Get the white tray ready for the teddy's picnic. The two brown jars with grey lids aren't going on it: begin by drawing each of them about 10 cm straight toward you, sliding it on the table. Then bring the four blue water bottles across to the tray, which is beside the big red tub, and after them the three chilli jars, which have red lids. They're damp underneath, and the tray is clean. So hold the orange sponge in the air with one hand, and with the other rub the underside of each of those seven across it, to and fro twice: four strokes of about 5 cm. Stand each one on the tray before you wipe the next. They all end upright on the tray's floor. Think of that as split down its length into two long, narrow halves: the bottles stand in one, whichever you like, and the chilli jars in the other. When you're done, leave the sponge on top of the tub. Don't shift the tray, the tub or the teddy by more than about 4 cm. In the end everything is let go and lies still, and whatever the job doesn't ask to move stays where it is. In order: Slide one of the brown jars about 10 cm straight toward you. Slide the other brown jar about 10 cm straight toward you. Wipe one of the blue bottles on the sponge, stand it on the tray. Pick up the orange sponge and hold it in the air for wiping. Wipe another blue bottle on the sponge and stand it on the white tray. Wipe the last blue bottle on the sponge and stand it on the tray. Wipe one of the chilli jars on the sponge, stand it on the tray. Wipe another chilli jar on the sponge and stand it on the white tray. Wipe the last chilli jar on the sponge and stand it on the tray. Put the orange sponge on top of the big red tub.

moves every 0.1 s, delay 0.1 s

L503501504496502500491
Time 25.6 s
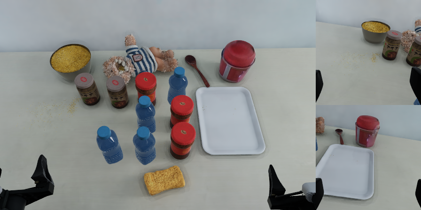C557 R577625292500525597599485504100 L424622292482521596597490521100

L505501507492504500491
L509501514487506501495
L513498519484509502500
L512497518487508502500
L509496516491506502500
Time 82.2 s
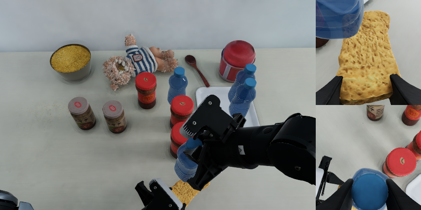C557 R517610295453580537561499579033 L515655281561558554566500425044

hold
R501507501
R501514501
R501520501
R502523500
R511518488
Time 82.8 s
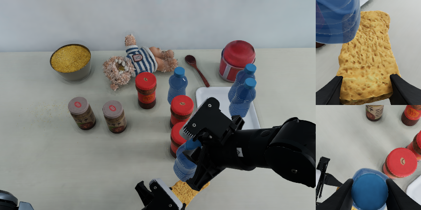C557 R517613296453579538562499579033 L515655281561558554566500425044

R520512477
R527508467
R531509463497499498490
R524510472496499497490
R515509484497500496490
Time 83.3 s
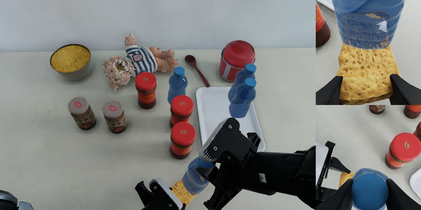C557 R524614287450578539561499579033 L515655281561558554566500425044

R498508504498500497490
R487507518498500497490
R478506529498500497490
R473504535
R480505526
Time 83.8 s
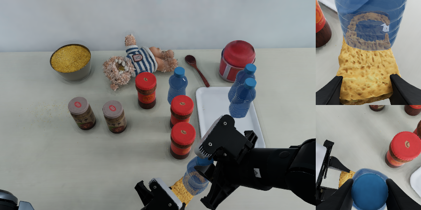C557 R521615290452580537561500579033 L515655281561558554567500425044

R489506516 L501499499
R506508495
R519508480
R527508469
R531509463498499498490
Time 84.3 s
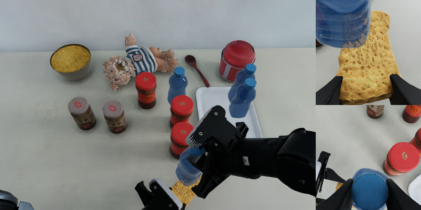C557 R520614292451578539561499579033 L515655281561558554566500425044

R524510472497500497490
R515509484497500496490
R499508504498500496490
R487507518498500497490
R478506530499500497490
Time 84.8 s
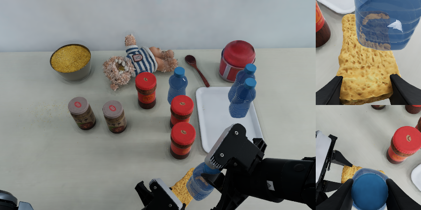C557 R525615286451579538561500579033 L515655281561558554566500425044

R472505537
R480505527
R490506515
R498507505
R501507501
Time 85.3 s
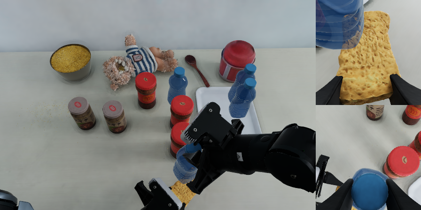C557 R517615295452579539562499579033 L515655281561558554567500425044

R501506501
R501506501
R501505501
R501504500
R501503500
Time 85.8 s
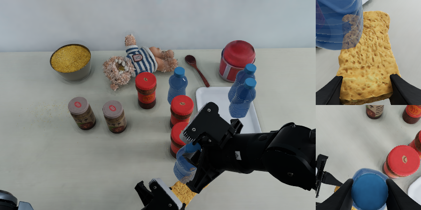C557 R517615296452579538561499579033 L515655281561558554567500425044

R501503500
R501503499
R501502499
R501502499
R501502499
R500502499
R500502499
R501502499
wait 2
R507493502499501500490
R513486505499503500490
R532481515499509499490
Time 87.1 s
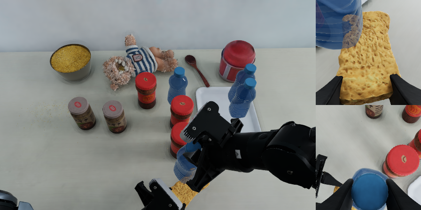C557 R518615296453580538562500578033 L515655281561558554566500425044

R548476524500514500490
R558483537502519501490
R561492545503521502490
R559504550504520502490 L499502499
R557515551503519502490 L499502499
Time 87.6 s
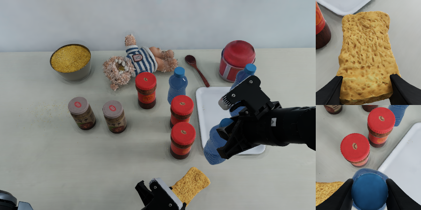C557 R539613310465582546579499561033 L515655281561557554566500425044

R555524553503517502490 L499502499
R554526554503517502490
R550527554504514502490
R547527552504512501490
R534523543505508501490
